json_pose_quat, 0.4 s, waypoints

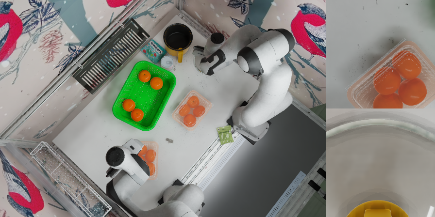R 392 -436 35, -1 0 -100, -92 -40 1, 17. L 321 302 306, -5 1 -100, -1 -100 -1, 78. Camera 211 190 1523, 12 -14 -98, -74 -67 1
{"right": {"position": [0.392, -0.436, 0.035], "rotation": [0.002, 0.836, -0.548, -0.005], "gripper": 0.017}, "left": {"position": [0.321, 0.302, 0.306], "rotation": [0.006, -1.000, 0.007, 0.024], "gripper": 0.078}}

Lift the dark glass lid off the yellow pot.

{"right": {"position": [0.408, -0.441, 0.032], "rotation": [-0.002, 0.837, -0.547, -0.002], "gripper": 0.010}}
